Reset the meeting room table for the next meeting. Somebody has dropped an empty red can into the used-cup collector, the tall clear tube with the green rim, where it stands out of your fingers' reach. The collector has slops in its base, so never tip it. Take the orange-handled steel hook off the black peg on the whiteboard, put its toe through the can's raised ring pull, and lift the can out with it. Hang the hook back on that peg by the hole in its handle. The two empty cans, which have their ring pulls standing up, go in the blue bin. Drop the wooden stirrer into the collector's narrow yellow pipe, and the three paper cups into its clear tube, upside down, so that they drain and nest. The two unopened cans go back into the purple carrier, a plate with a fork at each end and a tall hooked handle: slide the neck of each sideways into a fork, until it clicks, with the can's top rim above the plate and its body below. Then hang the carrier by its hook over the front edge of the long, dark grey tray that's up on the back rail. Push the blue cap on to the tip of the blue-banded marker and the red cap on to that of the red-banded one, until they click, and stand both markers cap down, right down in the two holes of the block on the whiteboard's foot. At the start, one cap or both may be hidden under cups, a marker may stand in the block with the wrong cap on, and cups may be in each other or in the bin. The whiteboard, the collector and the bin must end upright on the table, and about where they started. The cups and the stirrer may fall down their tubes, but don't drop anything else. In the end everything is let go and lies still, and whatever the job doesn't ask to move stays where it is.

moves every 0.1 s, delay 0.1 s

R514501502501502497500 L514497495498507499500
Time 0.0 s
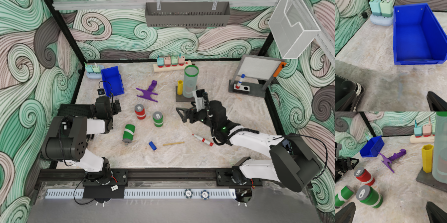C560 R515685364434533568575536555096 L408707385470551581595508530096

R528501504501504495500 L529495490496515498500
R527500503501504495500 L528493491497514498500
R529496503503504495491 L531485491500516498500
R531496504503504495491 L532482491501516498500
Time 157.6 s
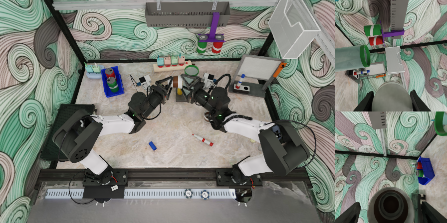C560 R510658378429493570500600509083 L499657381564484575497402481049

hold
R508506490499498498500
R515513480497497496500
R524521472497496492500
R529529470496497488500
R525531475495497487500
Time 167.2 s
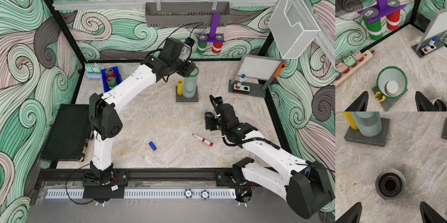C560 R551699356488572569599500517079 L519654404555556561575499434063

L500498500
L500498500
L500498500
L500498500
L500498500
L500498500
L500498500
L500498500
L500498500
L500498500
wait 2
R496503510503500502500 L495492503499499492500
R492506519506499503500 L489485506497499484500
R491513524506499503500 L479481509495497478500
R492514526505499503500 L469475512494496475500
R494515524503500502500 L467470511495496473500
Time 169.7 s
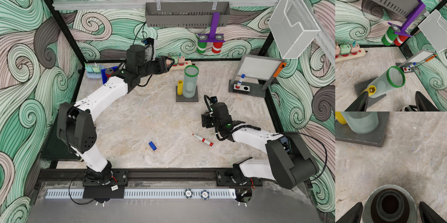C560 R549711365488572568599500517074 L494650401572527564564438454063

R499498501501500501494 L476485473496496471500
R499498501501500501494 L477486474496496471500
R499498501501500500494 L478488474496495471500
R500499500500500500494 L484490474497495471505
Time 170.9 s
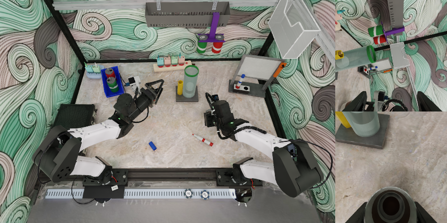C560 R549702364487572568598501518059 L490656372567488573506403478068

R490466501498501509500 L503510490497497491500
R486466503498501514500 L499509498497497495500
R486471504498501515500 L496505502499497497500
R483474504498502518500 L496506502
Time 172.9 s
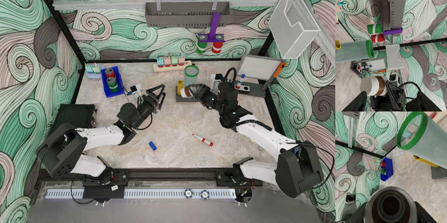C560 R521667375434525571544590509059 L491658370564484575498402481068

R477470507500500530500
R483476505501500523500
R486477505501501521500
R488479505501501520500
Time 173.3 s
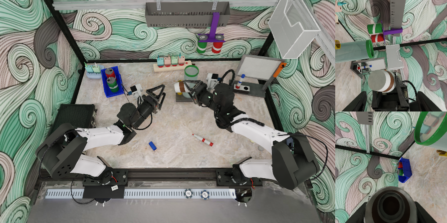C560 R515661376430510570522597508059 L491658370564484575498402481068

R487482505500501519500
R491487504500501514500
R493492503500501511500
R493495503499501508500
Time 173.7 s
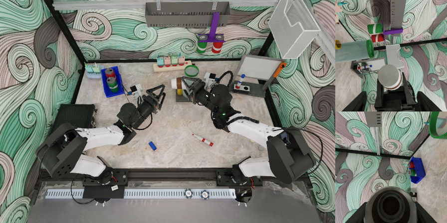C560 R512657377429500571508599508059 L491658370564484575498402481068

R491500503499500507500
R490502503498500506500
R490501503498500506500
R491500502499500506500
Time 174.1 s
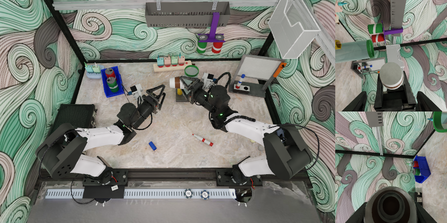C560 R509658377429499570503600506059 L491659370564484575499402481068

R494498502500501505500
R496498502500501504500
R498498502
R498499502
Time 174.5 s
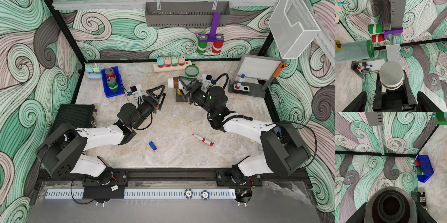C560 R508658377429497570500600505059 L491659370564484575499402481068

R498500502
R498500502
R498500502
hold
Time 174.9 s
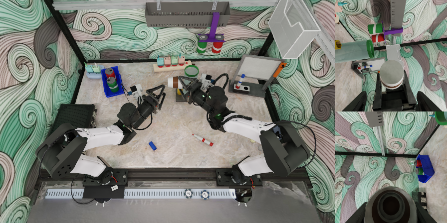C560 R507658378429496570500600505059 L491659370564484575499402481068

hold
hold
hold
hold
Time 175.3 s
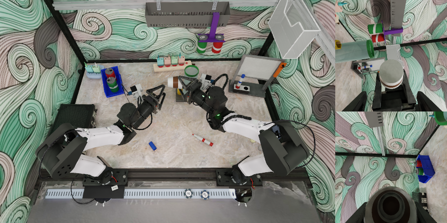C560 R507658378429496571499600505059 L491659370564485575499402481068

hold
L504499506
L509498511500499499500
L515498517
L516494519
L514490517
L509489511502499497500
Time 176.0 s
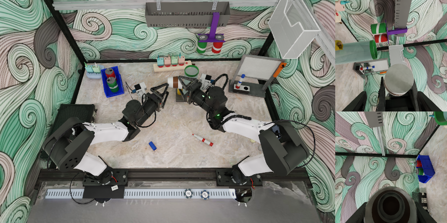C560 R507658378429496571499600505059 L495661374564487576500401483068

L507489510502499497500
L506490509502499498500
L506490511
L506491511
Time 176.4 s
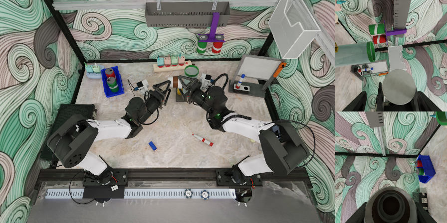C560 R507658378429495571499600505059 L497659377564486576499402482068

L506493511
L506495511
L505496510
L503497508
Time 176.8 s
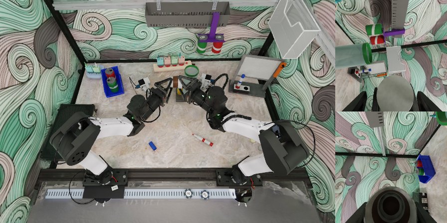C560 R507658378429495571499600505059 L499657379563485576499402481068

L502498506
L501498505
L502498505
L502498505
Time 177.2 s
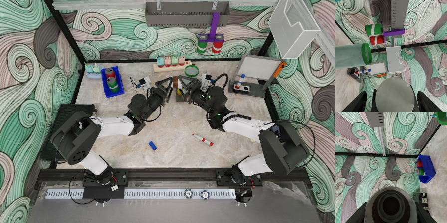C560 R507658378429495571499600505059 L499657379563485576499402481068

L501498504
L500499502
hold
hold
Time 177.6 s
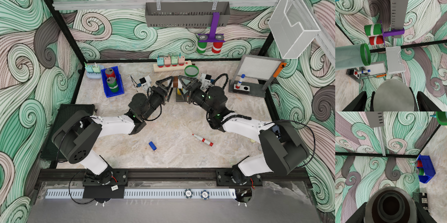C560 R507658378429495571499600505059 L500657380563484576498402481068

hold
L499500501500499499495
L499500501500499499495
L499500501500500499494
L499498500501500499494
L499498499501500499494
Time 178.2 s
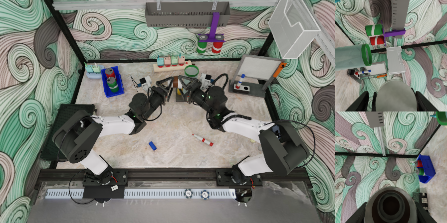C560 R507658378429495571499600505059 L500658380563485576499402481060

L500498499501500499494
L500498499500500499494
L500499499500500499494
L500500499500500500494
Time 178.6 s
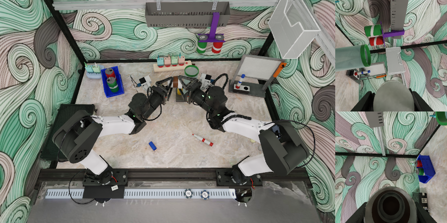C560 R507658378429496571499600505059 L500657380563484576498402481051

L500500499500500500494
L500501499500500500494
L500501499500500500495
L500501499500500500495
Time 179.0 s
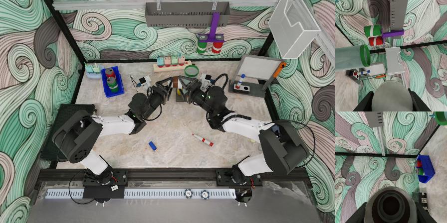C560 R507658378429496571499600505059 L500657380563484576498402480049

L500501499500500500507
hold
hold
hold
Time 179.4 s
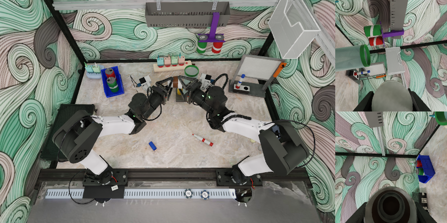C560 R507658378429496571499600505059 L500657380563484576498402480049

R500500500501500500524
R500500500501500500524
R500500500501500500513
hold
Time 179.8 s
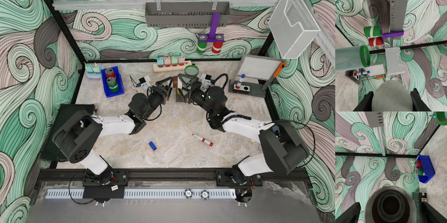C560 R507658378429496571499600505082 L499657380562483576498402480049

hold
hold
R508509489498498496500
R515517479496497494500
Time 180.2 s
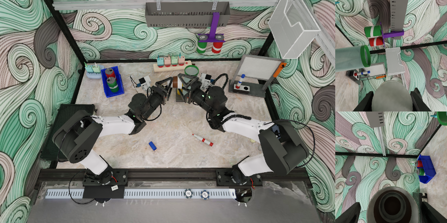C560 R507658378429495570499600506082 L499657380562484576498402480049

R525522470496496490500
R531524468497496486500
R528523474497496486500
R528524479497496482500 L504503503501502508500
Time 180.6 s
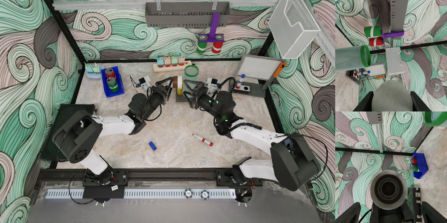C560 R515659370427499569505600507082 L499657380562484576498402480049

R528527483497495477500 L509506506502504516500
R531528486498495473500 L513503509504506523500
R530527486499494472500 L515497512506507526500
R529521488500494472500 L515494513507507527500
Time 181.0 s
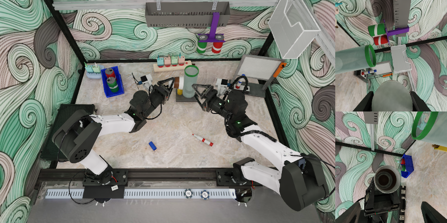C560 R527662367428513568528596510082 L502658383566492574513403478049

R529516490502494472500 L515495511507508528500
R532513496504498473500 L514498510507508530500
R535513502505501473500 L513500510507508530500
R536519508505504475495 L511502510506508529500
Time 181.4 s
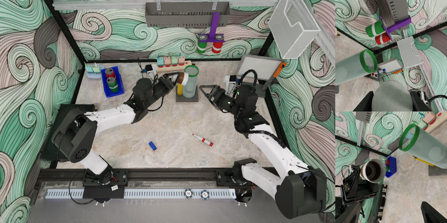C560 R537663368434527570551584516082 L506654387571502570534411468049

R536522513504506477495 L510505511506508528500
R529522512502506482500 L508508509504506523500
R530521515503508482494 L508508508503506522500
R534518517504510482495 L508506508504506522500
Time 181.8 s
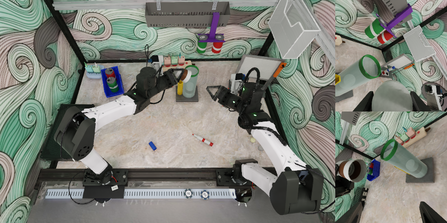C560 R547668372444535575567572517075 L509654390573514567550423461049

R531515516504509484500 L507502508504506519500
R534515518505510483495 L506500508505506520500
R536514520507511482495 L506502509505506521500
R532511518506510485500 L506502508504505519500
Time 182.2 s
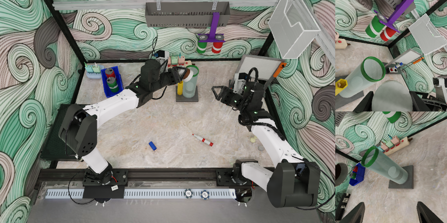C560 R556672378457540581579559513068 L512653394573523564561435455049

R535513519507511484495 L506503508504505519500
R537516519507511483495 L506505508504506521500
R533516516505510485500 L506504507504505519500
R535517516505511484495 L506504507504505520500
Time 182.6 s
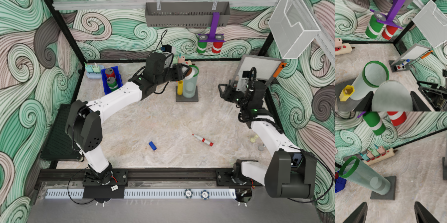C560 R565676384471540587589545509064 L514653397571532562568448449049

R537516518506512482495 L505505507504505521500
R533514515506511485500 L503505508504504519500
R536516515506511484495 L504506507504504520500
R538514516507512483495 L505507507504505522500
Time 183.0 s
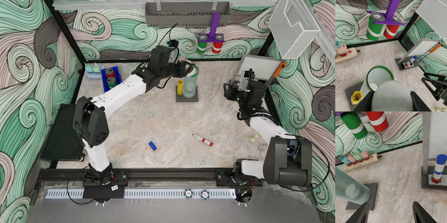C560 R574681390485539591595531503057 L516653401568540561573462444049

R534511514506511485500 L505505505503504519500
R535513514506512484500 L504506505504505520500
R537512515507512483500 L503508505503505522500
R534511512506511485500 L503507505503504520500
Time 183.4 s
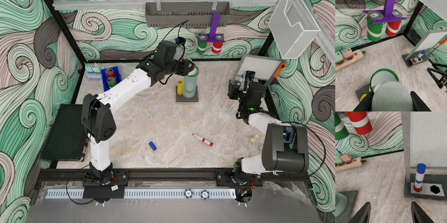C560 R583685396499535594599515495055 L519653404563548561576477439049

R531520509502510488495 L506502507505504517500
R528524507500509490495 L508497508506503514500
R527529507498508492494 L510491511507503511500
R521522503498507494500 L510502510505503510500
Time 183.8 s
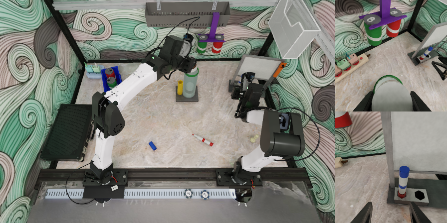C560 R590692399509535593599505489049 L522652408559551562576489436049

R513508500500505497500 L507514506503502509500
R508496499503503498500 L505520503501502508500
R506496499502503499500 L502520500500501507500
R505499498 L501517499499501505500
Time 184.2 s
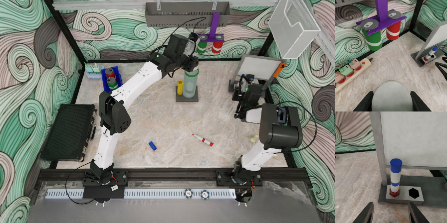C560 R593696400513535593599501486047 L525655411557553563575497434049

R505501497 L500515498499500503500
R504502497 L500512498
R503502497 L499509496
R502502497 L498502495
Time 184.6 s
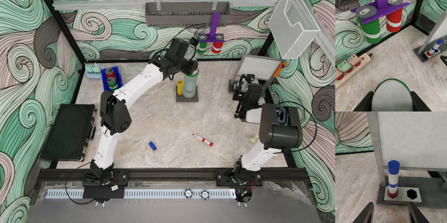C560 R593695400515535593599500484047 L524661411556556561575498434049

R501502498 L497495495
R500501498 L497485496504500499500
L498479498505500498500
L498481497504500498500
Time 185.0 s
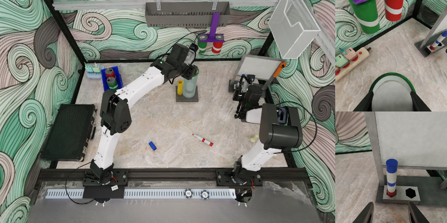C560 R594696400515535592599500484047 L524668410554559560575498434049

L498481496504500498500
L498480496504501498500
L498477496504501498500
L498475496504501498500
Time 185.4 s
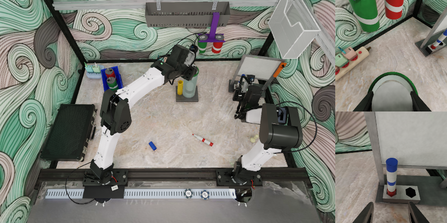C560 R594696400515535592599500484047 L524669410554559560575498434049

L498475496504500497500
L498475496504500497500
L498477496503500498500
L499483497503500498500
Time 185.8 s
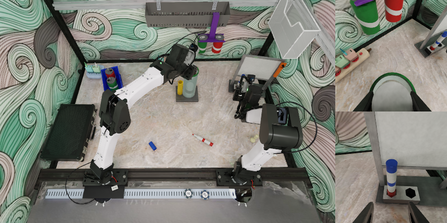C560 R594696400515535593599500483047 L524665410555557561575498434049

L500492499
hold
L500503501
L500503501
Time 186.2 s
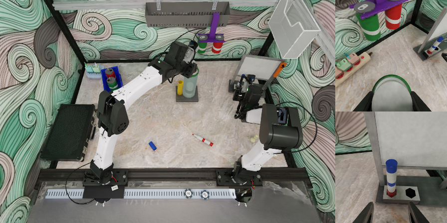C560 R594696400515535592599500483047 L524662409556555562575499434049

L500503500
L500503500
L500503500
L500503500
L500503500
L500503500
L500503500
L500503500
L500503500
L500503500
L500502500
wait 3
R502502508 L500501500499500500515
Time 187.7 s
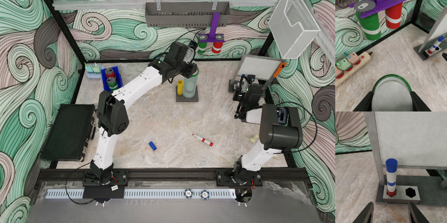C560 R594696400515535592599500483047 L524663409556555562575499434049

R503503516 L500501500499500500515
R505506527 L500501500499500500509
R507510535
R507512536 L496497495499500501500
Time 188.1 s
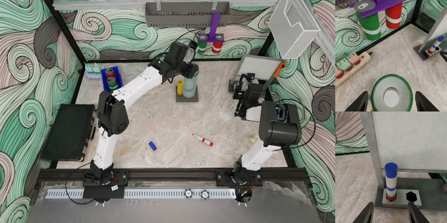C560 R595697405515536592599500483047 L524663409556555562575499434063

R506511532 L492493491498500502500
R505507526 L490492488
R503502518 L488486487
R502500511 L489481487
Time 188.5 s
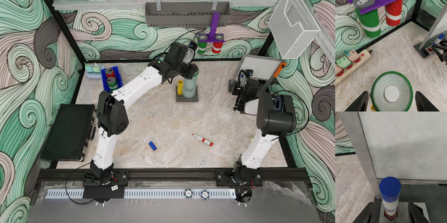C560 R596701412516537592599500483046 L522663408555558561575499434063

R501499508 L490480488501500499500
R501499507 L491485489
R501499507 L492488490
R501499507 L493489492
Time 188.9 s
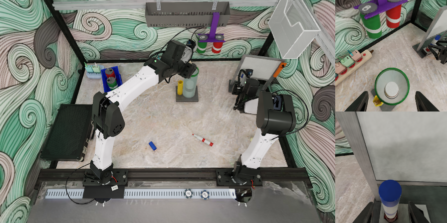C560 R597701413516537592599500483046 L520658405555556562575499434063

R501499506 L493489492
R500499504 L493489491
R500499502 L494490492
L495492494
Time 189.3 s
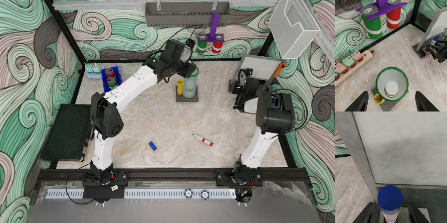C560 R597701414516536592599500483046 L519656405555556562575499434063

L496495495
L496495495
L497495495
L496495495
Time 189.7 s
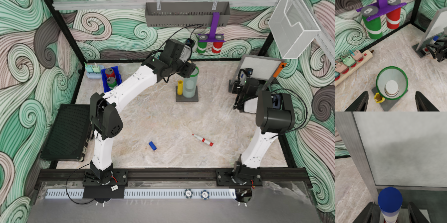C560 R597701414516535592599500483046 L519656404555557561575499434063

L497495496
L498496497
L499499499
hold
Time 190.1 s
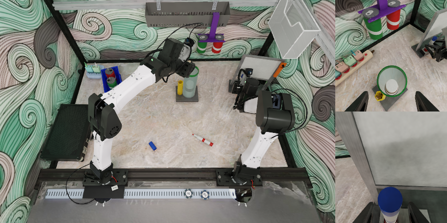C560 R597701414516535592599500483046 L518654403555556562575499434063

L500502500
hold
hold
R500500500500500500460 L496503486498507497500
R500500500500500500460 L492505472497514494500
